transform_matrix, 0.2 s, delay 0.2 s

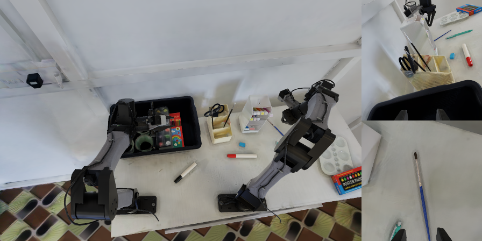R 341 -468 118, 23 3 -97, 37 -93 6, 31. L 287 57 214, 17 -96 -21, -92 -8 -39, 30. Camera -89 15 900, 49 0 -87, -2 -100 -2
right matrix: 0.898 0.374 0.230 0.341 0.377 -0.926 0.034 -0.468 0.226 0.056 -0.973 0.118; gripper: 0.031
left matrix: -0.358 -0.918 0.172 0.287 -0.259 -0.080 -0.963 0.057 0.897 -0.389 -0.209 0.214; gripper: 0.030

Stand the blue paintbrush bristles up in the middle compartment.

right matrix: 0.900 0.433 -0.054 0.333 0.432 -0.901 -0.028 -0.472 -0.060 0.002 -0.998 0.076; gripper: 0.032
left matrix: -0.356 -0.918 0.172 0.287 -0.259 -0.080 -0.963 0.056 0.898 -0.388 -0.209 0.214; gripper: 0.029
